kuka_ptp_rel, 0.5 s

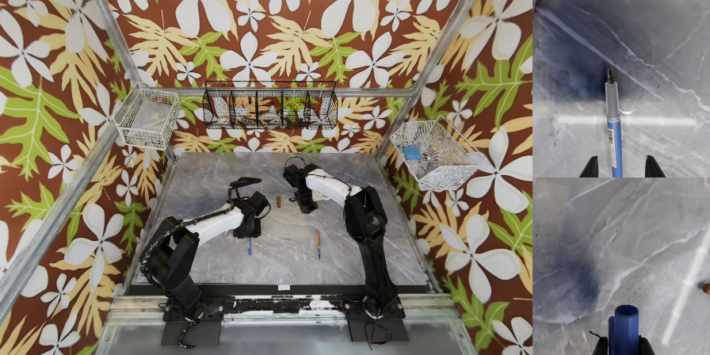R joints 32 127 103 -72 11 105, 361 -119 61, 2 -21 -98, -96 -28 4, 16. L joints -38 94 59 -47 -4 -41, 254 127 62, 17 -3 -99, 5 -100 4, 29. Camera -119 67 884, 63 -1 -78, -1 -100 0

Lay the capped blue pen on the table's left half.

R: PTP_REL {A1 -2.16, A2 0.46, A3 0.84, A4 -0.40, A5 -0.05, A6 -0.09}
R: GRIP(0.0)
L: PTP_REL {A1 -1.69, A2 -0.02, A3 0.10, A4 -0.49, A5 -1.02, A6 -3.13}
L: GRIP(30.0)
